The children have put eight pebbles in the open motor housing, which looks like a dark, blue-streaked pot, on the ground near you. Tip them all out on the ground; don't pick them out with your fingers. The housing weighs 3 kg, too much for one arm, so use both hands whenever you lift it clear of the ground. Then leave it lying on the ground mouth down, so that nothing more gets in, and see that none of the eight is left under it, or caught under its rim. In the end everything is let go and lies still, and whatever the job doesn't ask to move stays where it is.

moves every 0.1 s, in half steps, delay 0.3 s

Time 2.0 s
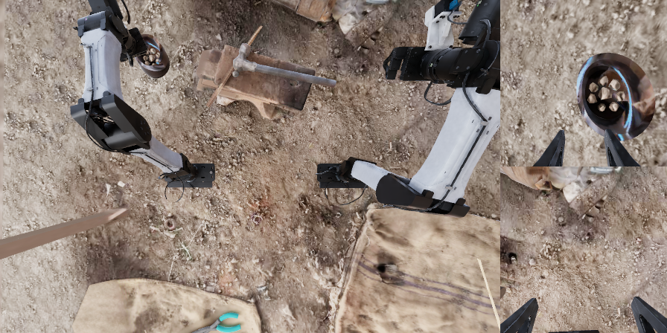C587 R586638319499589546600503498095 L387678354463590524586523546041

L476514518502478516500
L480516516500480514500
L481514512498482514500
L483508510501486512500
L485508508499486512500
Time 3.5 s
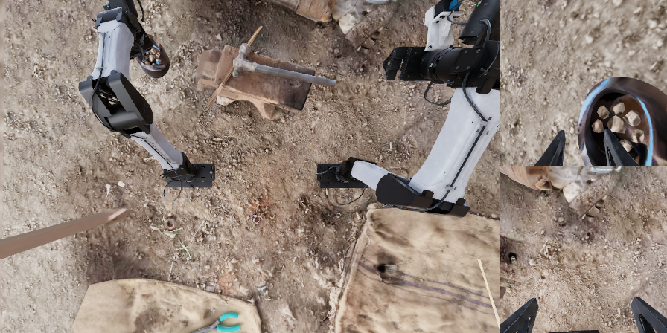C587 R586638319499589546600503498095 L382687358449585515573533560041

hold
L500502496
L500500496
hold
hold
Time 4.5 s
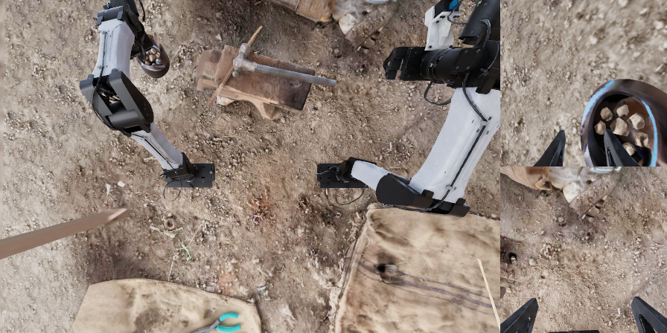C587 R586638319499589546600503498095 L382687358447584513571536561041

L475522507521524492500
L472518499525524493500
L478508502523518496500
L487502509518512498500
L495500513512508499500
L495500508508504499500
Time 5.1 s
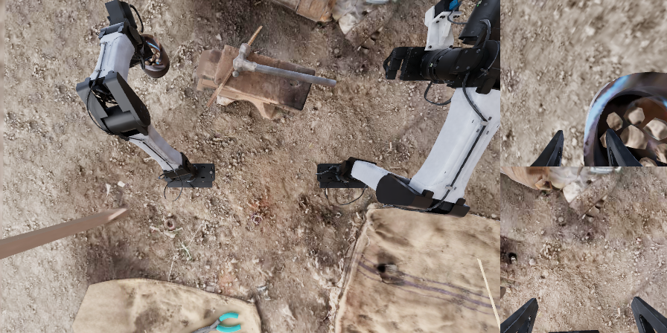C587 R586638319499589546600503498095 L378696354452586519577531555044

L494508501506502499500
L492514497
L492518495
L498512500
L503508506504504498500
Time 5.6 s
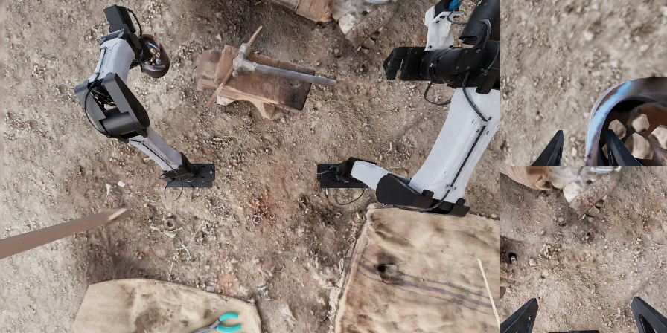C587 R586638319499589546600503498095 L377697356452584523578530555044

L509506511504506498500
L509506511504506498500
L507506507504504498500
L506506505
L506508505
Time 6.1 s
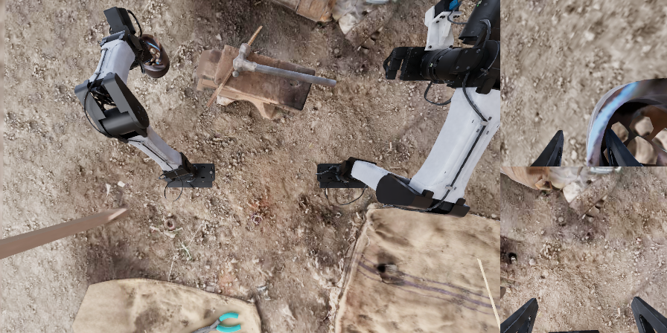C587 R586638319499589546600503498095 L377697356451584524578529556044

L506508503
L506508503
L506508501
L506506501
L504502502
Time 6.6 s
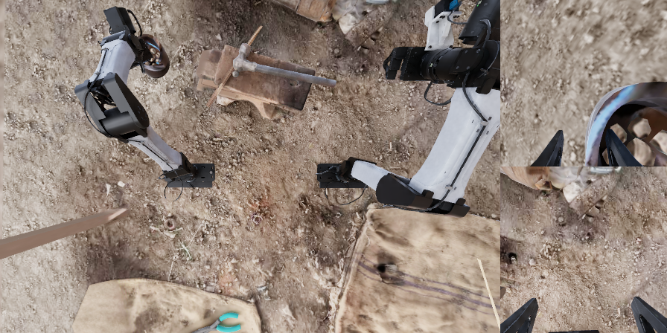C587 R586638319499589546600503498095 L377697357451584525578529556044

hold
hold
hold
hold
L500498498498500500460
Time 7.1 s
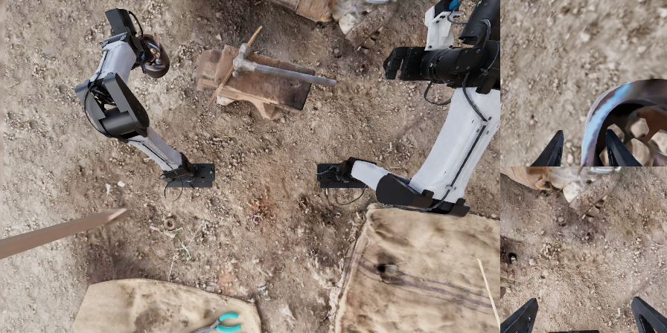C587 R586638319499589546600503498095 L378698357452584526579528555044

L500498498498500500460
L498498498498500502477
L492496495500496502483
L492496495500496502483
L492496495500496502483
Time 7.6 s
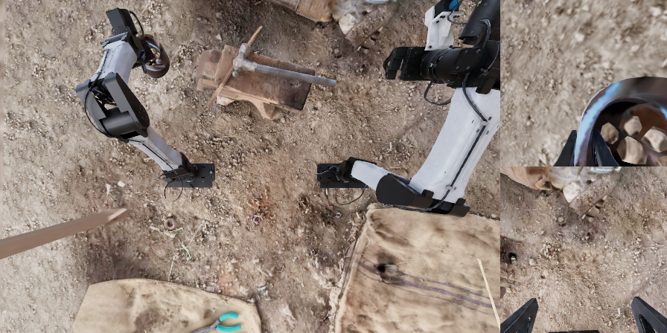C587 R586638319499589546600503498095 L379698358454584527580527553018

L490488497491500511490
L490476501482502522490
L489452525478514532490
L490426551479528542490
L493422568483540544490
L494424576487550545490
L499428582493556542490
L503430587498560540490
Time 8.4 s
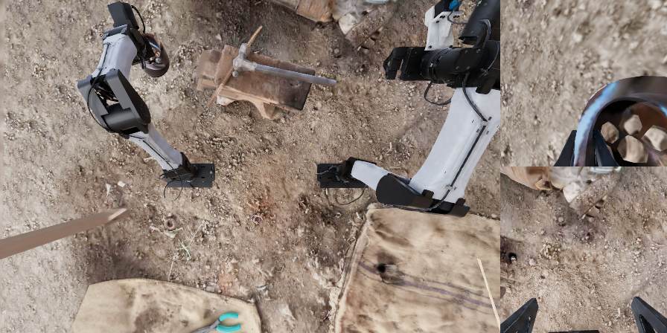C587 R586638319499589546600503498095 L379696360450584521582539543017

L506434589504564535490
L508436589509568531490
L511440588511568529490
L515444584513568528490
L519446581513568526490
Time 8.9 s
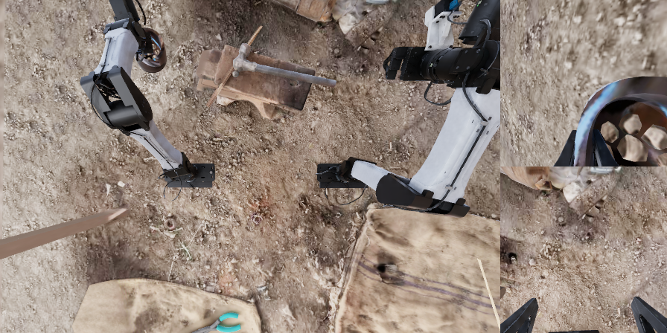C587 R586638319499589546600503498095 L379693367447579530585551513017

L524446577513566526490
L528446573515566528490
L533446570515568528490
L537446566515568530490
L541446565515568532490
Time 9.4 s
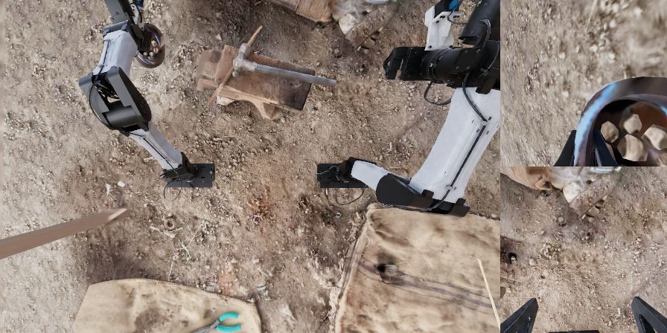C587 R586638319499589546600503498095 L380692374455577546581557484017

L544444561516566534490
L546444559518566536490
L548442556522564539490
L551440552526564543490
L551436546531562548490
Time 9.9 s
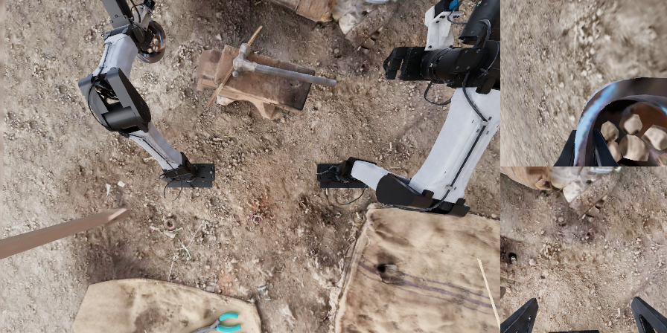C587 R586638319499589546600503498095 L385690380466572560566564461017

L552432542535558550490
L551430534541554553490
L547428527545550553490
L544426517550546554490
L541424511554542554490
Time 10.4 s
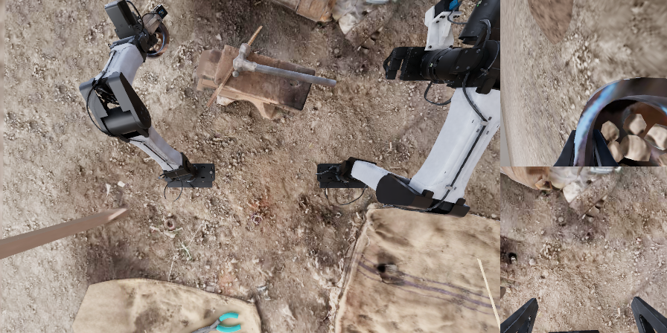C587 R586638319499589546600503498095 L391688382474561575541577451017

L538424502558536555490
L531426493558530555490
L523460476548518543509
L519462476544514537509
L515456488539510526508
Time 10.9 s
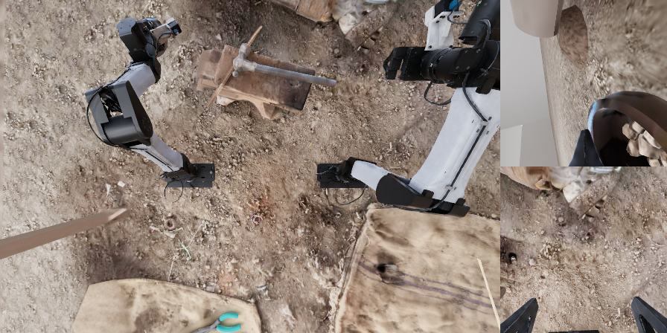C587 R586638319499589546600503498095 L399683379480535591507594465000

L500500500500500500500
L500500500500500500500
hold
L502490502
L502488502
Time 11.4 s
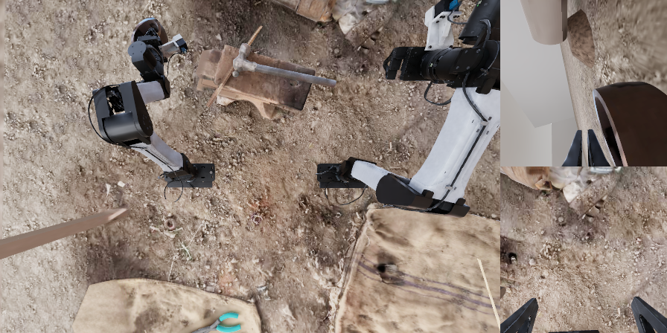C587 R586638319499589546600503498095 L400685375480526595494596473008

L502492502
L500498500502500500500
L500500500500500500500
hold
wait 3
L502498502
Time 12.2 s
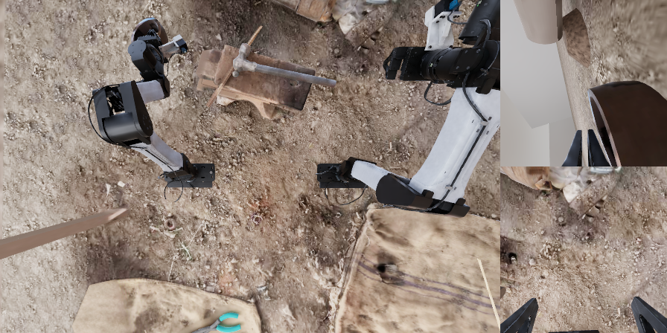C587 R586638319499589546600503498095 L399686375479526594495596472008

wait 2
L498482504
L493466505
L485462510491498487500
L480450516485496474500
L472446521480492464500
L468460515474488457500
L473490507467488454500
L478512500463486452500
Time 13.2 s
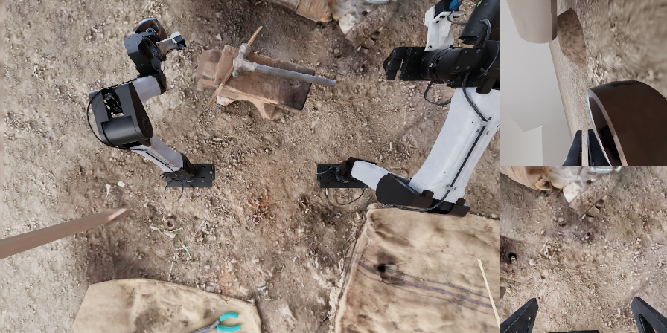C587 R586638319499589546600503498095 L397682377480534592502594466008

L480520498461486450508
L480528500461484450508
L480542498459482449512
L483550494457480449508
L485548492457478449512
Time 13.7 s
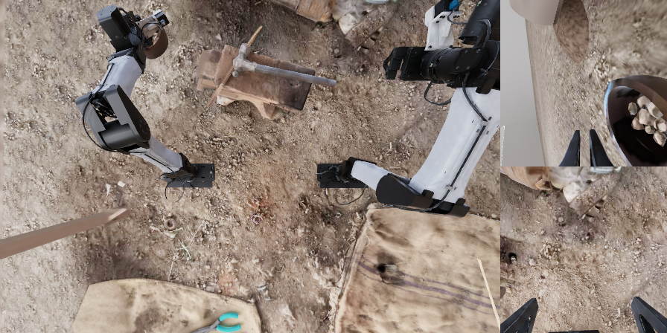C587 R586638319499589546600503498095 L391676381482552584527584453015

L487540493459478449508
L493532487470484463505
L496532481470482463507
L500532482470482465507
L497524492475484467500
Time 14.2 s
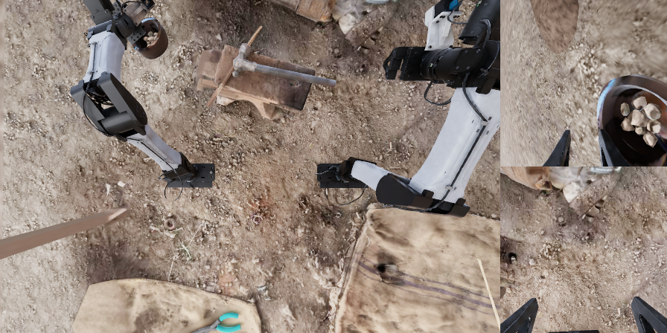C587 R586638319499589546600503498095 L386681384487571569551565444030

L495522489473482467500
L496524485472480465500
L497520490473480467500
L502524484475482469500
L504524478475484471500
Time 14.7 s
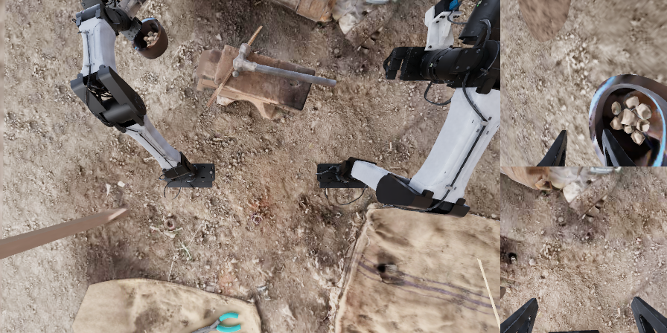C587 R586638319499589546600503498095 L384683385492581558566548442037

L506520481480488478500
L506516481486492482500
L508512483489496487500
L505508487493496489500
L503506492495498491500
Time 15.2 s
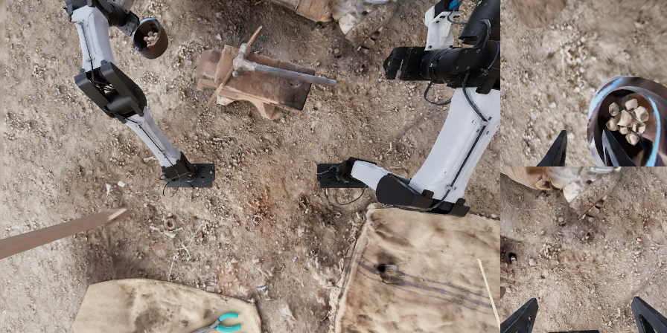C587 R586638319499589546600503498095 L383685384497587549575535444037

L503504494497498492500
L500504496499498494500
L500504496
hold
hold
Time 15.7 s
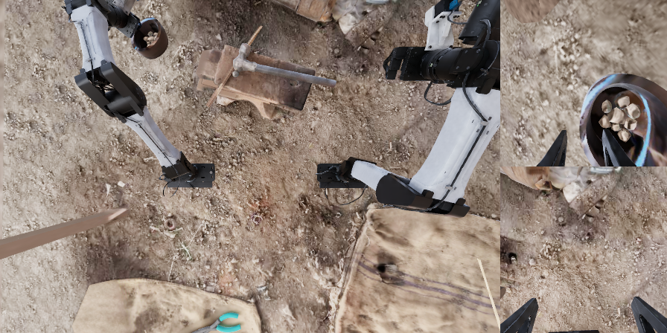C587 R586638319499589546600503498095 L384686383499588547577530444037

hold
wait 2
L497508508502508500500
L494512515506514503500
L487522525508520503500
L482526534512522503500
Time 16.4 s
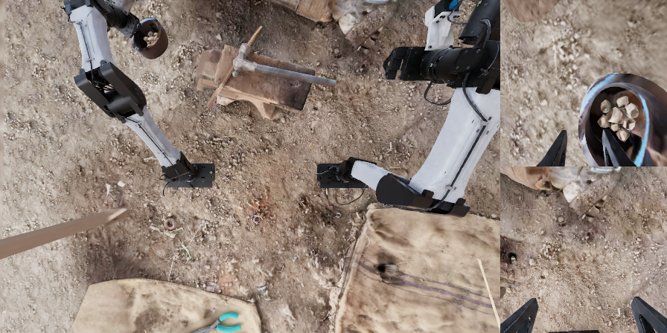C587 R586638319499589546600503498095 L384686383500588547578529444037

L482526536512518503500
L484528534512516503500
L491512527511512505500
L495510524510508505500
L496508518508506505500
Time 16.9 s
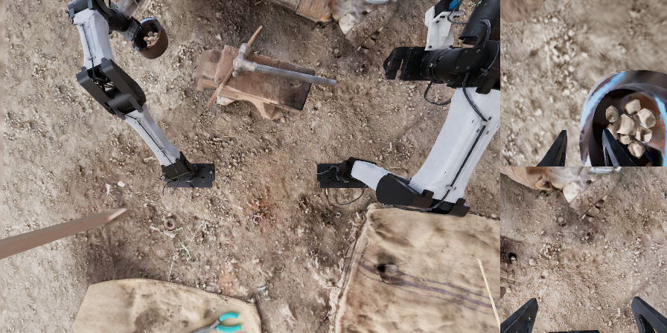C587 R586638319499589546600503498095 L382695386506588547573528438037

L498516514504504502500
L499520510
L501524506
L503518506
L503516506502504502500
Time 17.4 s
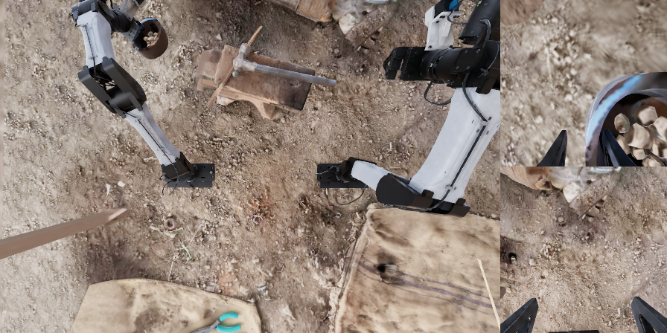C587 R586638319499589546600503498095 L381698387506587548572530437037

L503516506
L503508508502502500495
L503504508502502500495
L503504508
L503500508
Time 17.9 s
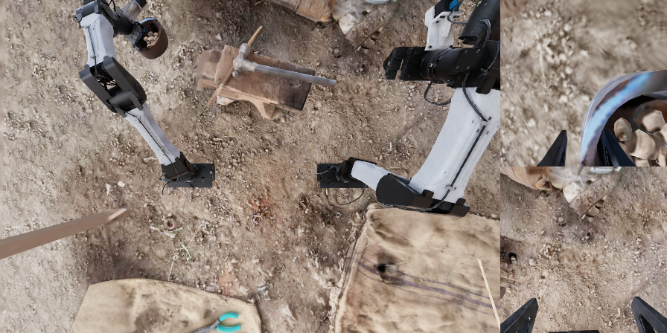C587 R586638319499589546600503498095 L381700387507588548572529437035

L501496508
L501494508
L501494508
L501494508
L501496508
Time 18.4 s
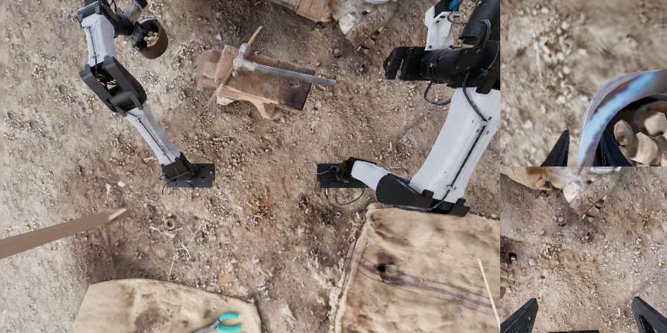C587 R586638319499589546600503498095 L381702387507588547572528437033

L501496506
L501498506
L500498504
L500498504
L498498504
L500498504
L498498504
L498498504
L498498504
L500498504
L500498504
L498498504502498502467
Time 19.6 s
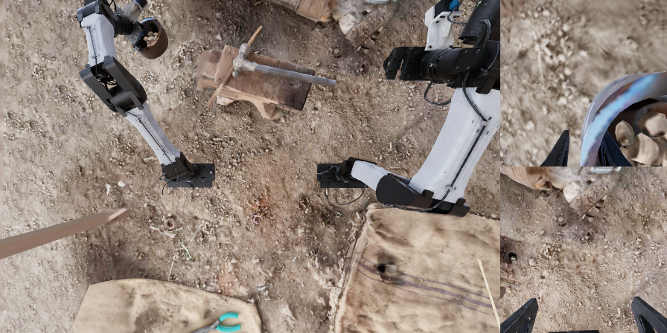C587 R586638319499589546600503498095 L381701388507588548572529436033

L498498504502498502467
L491494511506498505480
L489494511506496505480
L491494511506496505480
L504470515513502507490
L516448520521506512490
L523426525528510517490
L531402532532512520490
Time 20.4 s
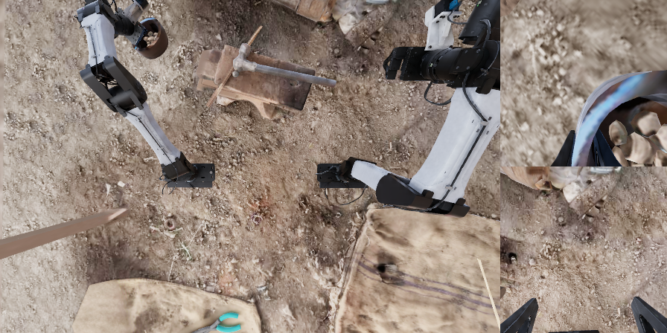C587 R586638319499589546600503498095 L382702387509588546571527435020

L533390532539512530490
L539378530548512541490
L544370525555510550490
L546372521556510554490
L550376518554510554490
